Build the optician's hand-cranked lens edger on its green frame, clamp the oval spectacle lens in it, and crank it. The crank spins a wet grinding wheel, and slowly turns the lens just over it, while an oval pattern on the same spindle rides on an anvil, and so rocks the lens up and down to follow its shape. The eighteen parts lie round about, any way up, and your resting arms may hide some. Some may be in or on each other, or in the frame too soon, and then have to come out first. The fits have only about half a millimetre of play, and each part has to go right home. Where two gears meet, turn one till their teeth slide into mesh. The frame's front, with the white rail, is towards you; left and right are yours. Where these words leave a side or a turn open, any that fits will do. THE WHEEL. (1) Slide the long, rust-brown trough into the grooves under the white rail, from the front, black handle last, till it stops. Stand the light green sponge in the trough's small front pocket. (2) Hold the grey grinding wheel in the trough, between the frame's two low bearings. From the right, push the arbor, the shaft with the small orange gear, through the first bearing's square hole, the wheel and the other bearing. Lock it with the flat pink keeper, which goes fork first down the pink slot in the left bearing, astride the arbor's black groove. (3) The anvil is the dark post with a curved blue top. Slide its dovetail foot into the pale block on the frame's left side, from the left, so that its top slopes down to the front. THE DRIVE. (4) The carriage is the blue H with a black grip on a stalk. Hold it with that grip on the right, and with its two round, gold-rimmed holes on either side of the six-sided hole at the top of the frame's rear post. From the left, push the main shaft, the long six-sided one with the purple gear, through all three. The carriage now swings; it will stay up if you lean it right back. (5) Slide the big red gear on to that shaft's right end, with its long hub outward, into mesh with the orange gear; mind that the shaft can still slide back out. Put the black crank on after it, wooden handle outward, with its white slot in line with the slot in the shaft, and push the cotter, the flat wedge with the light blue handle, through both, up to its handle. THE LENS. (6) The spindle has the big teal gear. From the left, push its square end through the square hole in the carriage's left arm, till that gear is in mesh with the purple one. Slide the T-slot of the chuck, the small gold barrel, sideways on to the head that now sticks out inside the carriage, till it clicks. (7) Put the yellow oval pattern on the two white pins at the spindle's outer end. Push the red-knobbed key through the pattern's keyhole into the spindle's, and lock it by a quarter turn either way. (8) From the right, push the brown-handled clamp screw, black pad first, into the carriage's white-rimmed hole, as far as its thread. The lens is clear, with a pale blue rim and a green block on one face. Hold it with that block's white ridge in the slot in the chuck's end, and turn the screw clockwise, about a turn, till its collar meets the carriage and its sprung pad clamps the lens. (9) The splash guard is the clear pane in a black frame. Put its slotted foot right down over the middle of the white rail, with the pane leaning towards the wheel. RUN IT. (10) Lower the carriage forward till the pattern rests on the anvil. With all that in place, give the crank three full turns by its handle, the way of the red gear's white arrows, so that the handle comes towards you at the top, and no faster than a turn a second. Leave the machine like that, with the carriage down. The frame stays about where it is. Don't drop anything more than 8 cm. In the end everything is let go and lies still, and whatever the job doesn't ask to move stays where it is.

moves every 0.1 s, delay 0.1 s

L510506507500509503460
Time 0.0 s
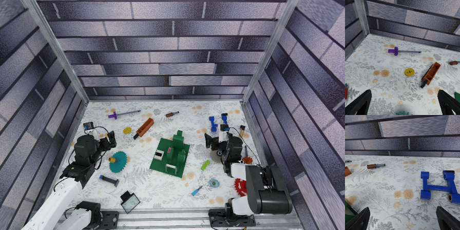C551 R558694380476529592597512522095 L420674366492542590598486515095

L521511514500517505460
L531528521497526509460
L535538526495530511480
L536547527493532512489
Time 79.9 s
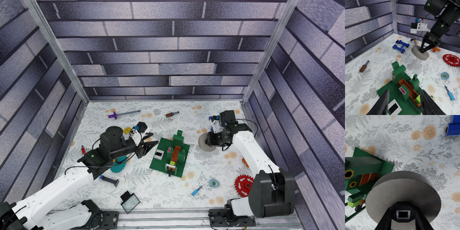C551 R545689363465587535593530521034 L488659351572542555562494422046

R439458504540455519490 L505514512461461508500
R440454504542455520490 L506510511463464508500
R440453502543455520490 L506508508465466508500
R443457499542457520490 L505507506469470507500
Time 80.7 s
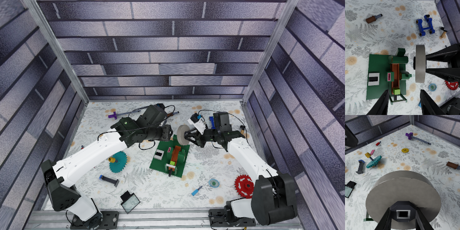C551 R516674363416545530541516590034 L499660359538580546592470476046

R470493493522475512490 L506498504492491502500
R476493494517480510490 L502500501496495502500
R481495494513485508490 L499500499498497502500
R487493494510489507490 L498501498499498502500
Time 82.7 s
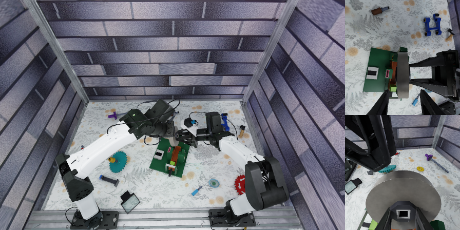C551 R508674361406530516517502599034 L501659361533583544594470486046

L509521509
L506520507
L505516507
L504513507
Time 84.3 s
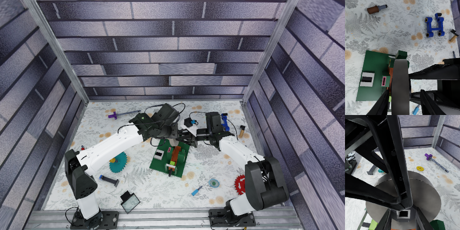C551 R508674361406530516517502598034 L505669364532584544595471486046

L498502502
L499500502
hold
hold
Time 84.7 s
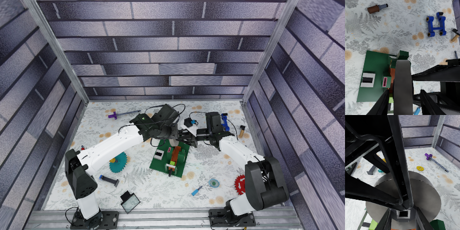C551 R508674361406530516518502598034 L505670365532584544595471486046

hold
hold
L500499499499499500460
L500499499500499500460
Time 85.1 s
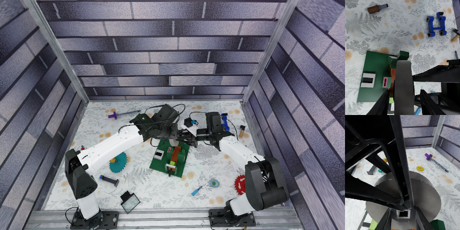C551 R508674361406530516518502598034 L505670365532584544595472486026

L500499499500499500474
L501499499500500500481
L501499499500500500481
L501499499500500500481
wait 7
R499500499
R499500499500500500514
R499500499500500500512
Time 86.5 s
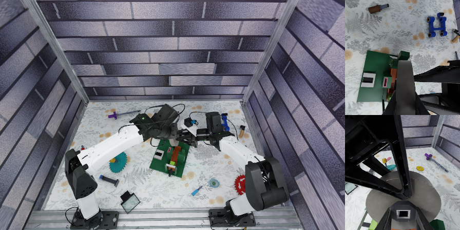C551 R508674361406530516518502598034 L504670365531584544595471487020

R500500499500500500511
L502497502
R501503500 L503494503
R501503500 L503494503
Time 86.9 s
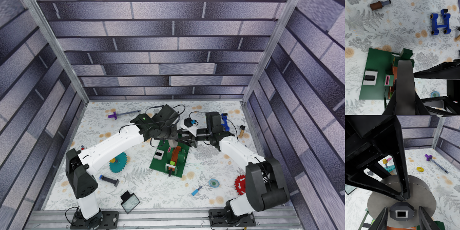C551 R507673360406530516517502598045 L503672364530585543596473487020

R510501495499499500500 L503494503
R518499492498498499500 L503494503
R520499489497497499500 L502494502
R521497492 L502495502
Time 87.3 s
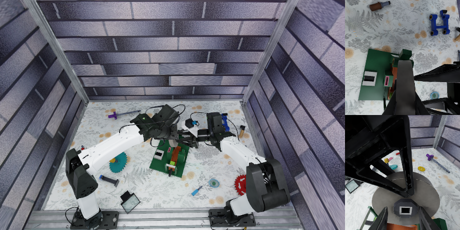C551 R511674359406531515516503599045 L504671364530585544595473487020

R517494494499499500500 L501496501
R515490497 L500497500
R514489498 L499498500
R510490499
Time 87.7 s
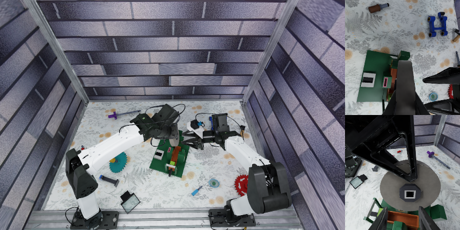C551 R515674357406531514516504599045 L505670365531584544595472487020

R508491501
R508491502501501500500
R509490505
R510489506502502501500
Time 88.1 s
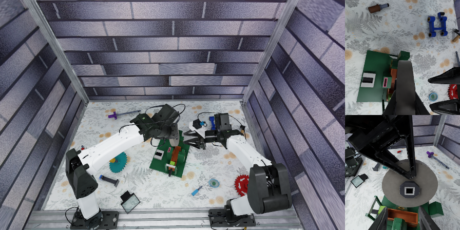C551 R517673357406531514516504599045 L505670365531584544595472487020

R508489505
R505491503
R503492502
R503492502
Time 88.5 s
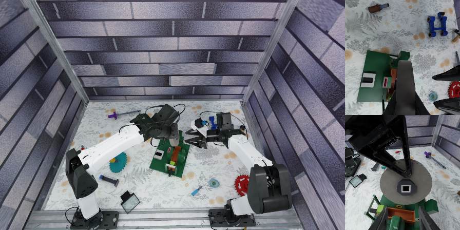C551 R518672358406530515517503598045 L505670365531584544595472487020

R503493502
R503493502
R502494502
R501496501
hold
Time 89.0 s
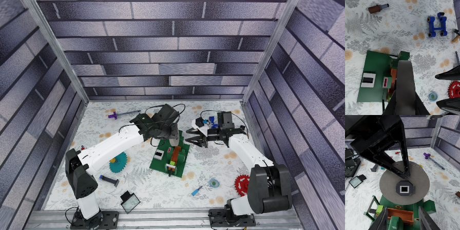C551 R519670359406530516517502598045 L504670365532584545595472486020

hold
hold
hold
hold
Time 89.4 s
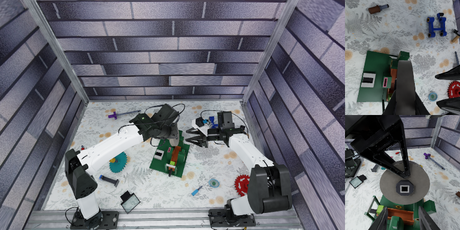C551 R519670359406530516517502598045 L504670365532584545595472486020

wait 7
R515502497496507491500 L499508495501503508490
R531503493492514483500 L498515489502505516490
R544497493493520477500 L500520485503507521490
R549494492494522475500 L506525482502509523490
R543495494495520478500 L509526486501508521490
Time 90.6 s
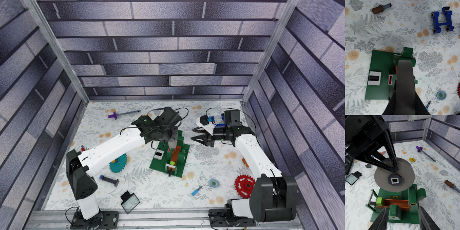C551 R529664358415543530533499594045 L504672360523586546597485480020

R538498495495518481500 L508524490501507519490
R529501498496513486500 L506520493501505515490
R522500500497510489500 L506515495501504511490
R514503500497506492500 L505510498501502508490
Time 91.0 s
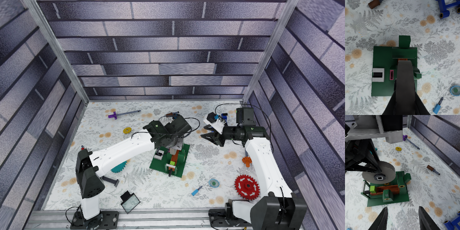C551 R539660358427553543546493588045 L507678357514588545596498472020

R508506500497504495500 L504508500500501506490
R505508499497502496500 L502508501500500505490
R504508500498502497500 L502508501499500504490
R504507500498502497500 L504514504500500503490
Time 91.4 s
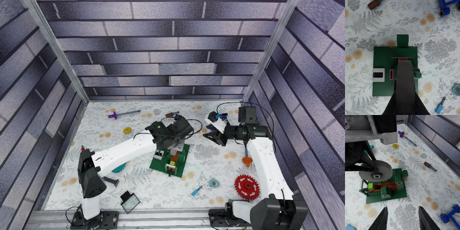C551 R540659358428555543547492588045 L507678357513588546596500472020

R504507501498502497500 L507520506501500501490
R503506500498501498500 L507526506
R502505500 L505530506
R501504500 L503530505
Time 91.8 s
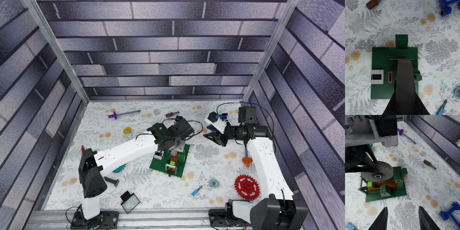C551 R540660358430557544548492587045 L508683357513588546596501471020

R500503500 L502528506500499501490
R500503500 L500526505500499502490
R500502500 L499525504499499503490
R500502500 L499521503
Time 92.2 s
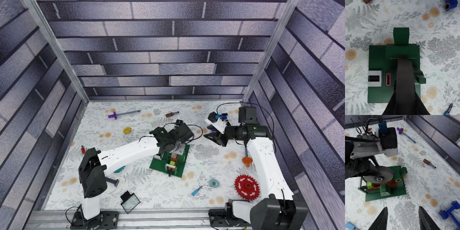C551 R541661358431557544548492587045 L508688357513588546596501471020

R500502500 L499517503
R499502501 L499514502
R499502501 L499513502
L498513501
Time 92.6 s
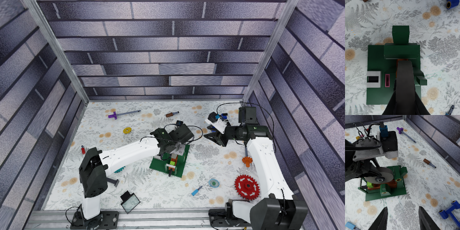C551 R541661358431557543548492587045 L509690358513588546596501471020

L498512501
L498508501
L499503501
hold
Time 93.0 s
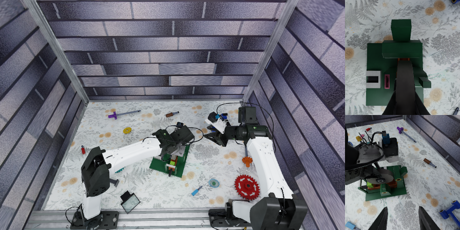C551 R541661358431557543548493587045 L508693358510589545596504471020

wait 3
L500501501500500499490
L501503502501500498490
L500506501
L499506501500500499490
L499502501
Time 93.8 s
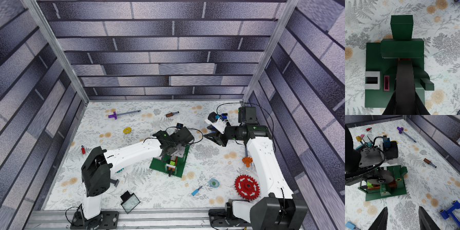C551 R541661358431557543548493587045 L508696358510589545596504471020

hold
hold
L499497500
L499497500
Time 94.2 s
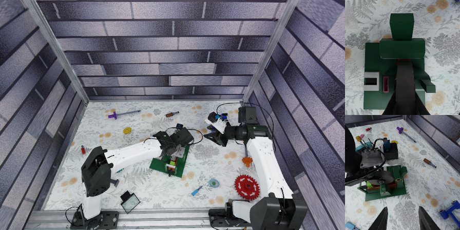C551 R541661358431557544548492587045 L508696358511588545596503471020

L499497500
L499497500
L499497500
L499497499
L499497499
L499497499
L499497499
L499497499
L499497499
L499497499
L499498499
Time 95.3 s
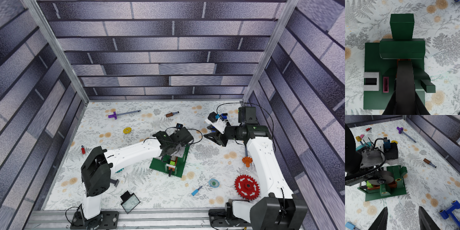C551 R541661358431557544548492587045 L508696358511589545596503471020

hold
hold
hold
L502500500
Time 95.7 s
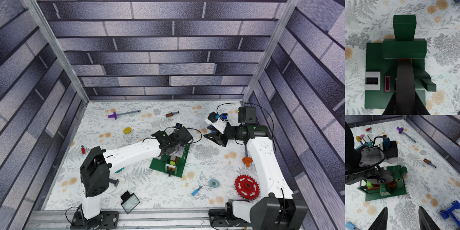C551 R541661358430557543548493587045 L507696358511589545596503472020

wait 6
L502500500499499500490
L503500500
L503500500
L504501501
L503503501
L503503501
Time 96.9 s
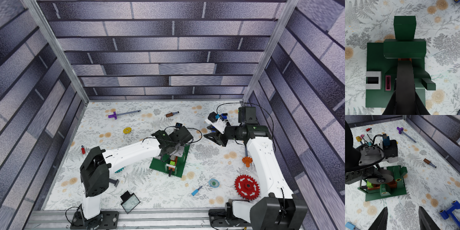C551 R541661358430557543548493587045 L507695358510589545596503472020

L503503501
L503503501
L502504501
L501505501
L501505500
L501503500
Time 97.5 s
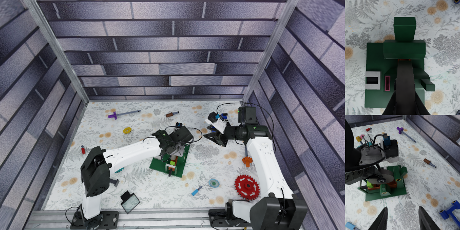C551 R541661358430557543548493587045 L508695358510589545596503473020

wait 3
L501500499
L502500499499501500490
L502500499
L502500499
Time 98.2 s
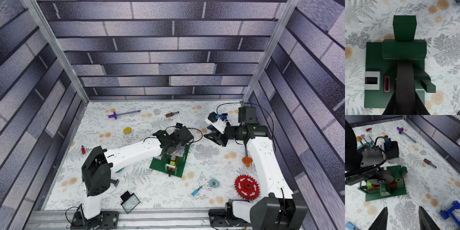C551 R541661358430557543548493587045 L508695358510589545596503473020

L500501498
L500502498
L500502498
L500502498
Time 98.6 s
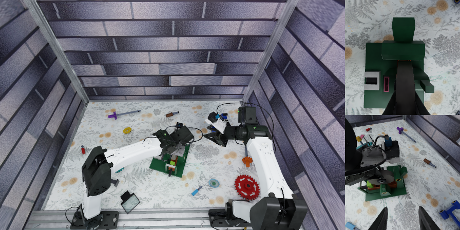C551 R541661358430557543548493587045 L508695358510589544596503473020

hold
hold
hold
hold
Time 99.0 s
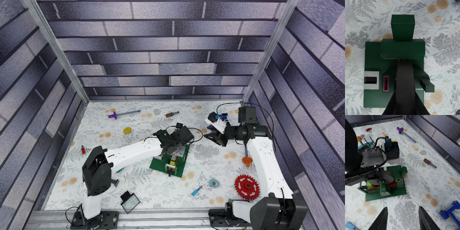C551 R541661358430557543548493587045 L508696358510589544596502472020

L500500500500500501490
L499501501499500501490
L500501501
L500502501
L500502501
L500502502
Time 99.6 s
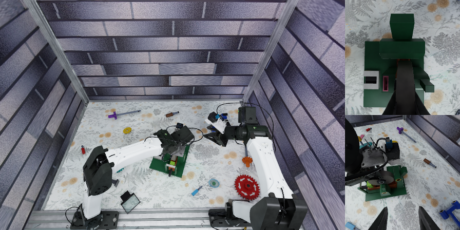C551 R541661358430557543548493587045 L508696358510590543596503472020

L501503502
L501505502
L502505502
L502507503501500499490
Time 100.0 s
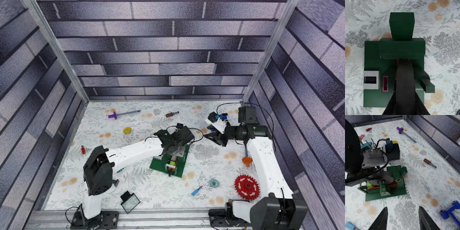C551 R541661358430557543548493587045 L508696358510590543596503472020

L502510503
L502513504
L502513504
L502515503
L502515502
L501515502
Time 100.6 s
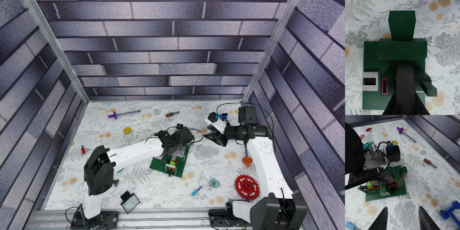C551 R541661358430557543548493587045 L509698359509590544596503472020

L500515502
L500515501
L501513501
L501511501
